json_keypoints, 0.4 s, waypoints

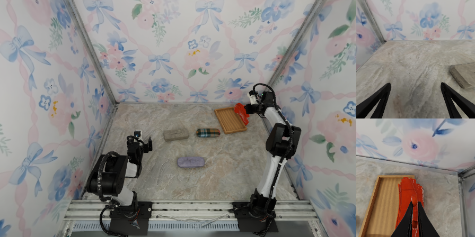R 599 -398 112, 71 19 -68, 22 -97 -4, 9. L 367 298 71, 95 3 -31, 2 -100 -2, 93. Camera -126 88 875, 63 -1 -77, 0 -100 2
{"right": {"points": [514.0, -420.8, 193.6, 595.9, -384.4, 112.5, 602.3, -412.3, 111.5]}, "left": {"points": [252.8, 294.4, 109.1, 367.9, 241.5, 69.9, 365.5, 354.1, 72.7]}}

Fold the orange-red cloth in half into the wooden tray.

{"right": {"points": [502.1, -371.0, 183.1, 587.4, -337.7, 104.9, 592.5, -357.6, 104.8]}, "left": {"points": [252.8, 294.4, 109.1, 367.9, 241.5, 70.0, 365.5, 354.1, 72.8]}}
